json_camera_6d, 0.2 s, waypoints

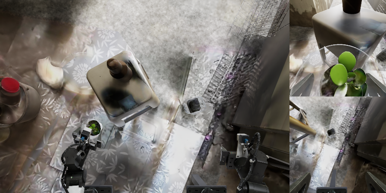R 369 218 1058, 1 -39 92, 100 1 -1, 94. L -246 150 1203, 28 -81 51, 95 32 -3, 88. Camera 1220, -1 -6 -100
{"right": {"position": [0.369, 0.218, 1.058], "rotation": [0.006, -0.919, -0.395, 1.000, 0.010, -0.008], "gripper": 0.094}, "left": {"position": [-0.246, 0.150, 1.203], "rotation": [0.141, -0.492, -0.859, 0.949, 0.316, -0.026], "gripper": 0.088}}

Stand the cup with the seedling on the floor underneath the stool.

{"right": {"position": [0.369, 0.218, 1.058], "rotation": [0.006, -0.919, -0.395, 1.000, 0.010, -0.008], "gripper": 0.094}, "left": {"position": [-0.249, 0.149, 1.246], "rotation": [0.198, -0.480, -0.855, 0.907, 0.420, -0.026], "gripper": 0.077}}
